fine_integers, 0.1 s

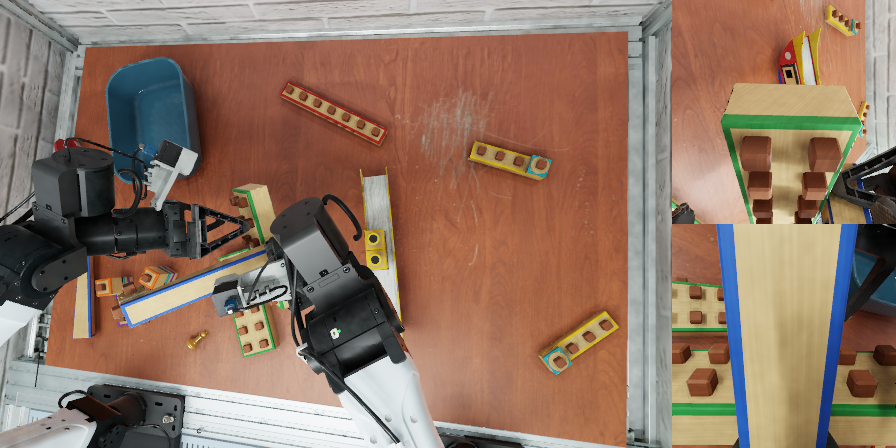R 315 -6 178, 17 69 -70, 89 21 41, 31. L 354 68 188, 18 -71 -68, -12 -70 70, 93. Camera 318 -181 696, 9 17 -98, 7 -98 -17
31470,-647,17841,-14915,-22159,-10495,3129,35440,6829,18810,23355,-578,2677,9311

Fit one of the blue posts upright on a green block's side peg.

30473,-457,17064,-14652,-21809,-9905,0,36410,5527,17330,23384,-442,2665,9354
